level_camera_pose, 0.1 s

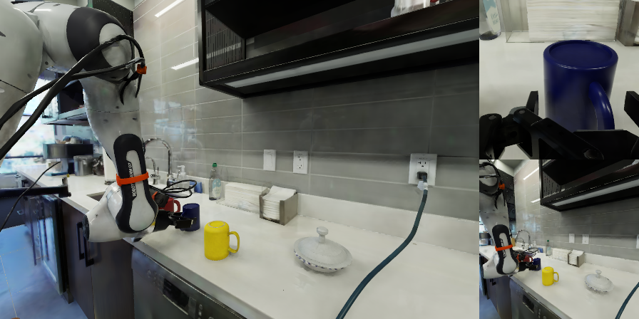R -205 307 762, 60 21 77, 79 1 -62, 89. Camera 359, 0 9 100, 100 0 0
R449577440560521577579501438089

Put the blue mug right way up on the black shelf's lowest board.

R448577441560521577579501438089
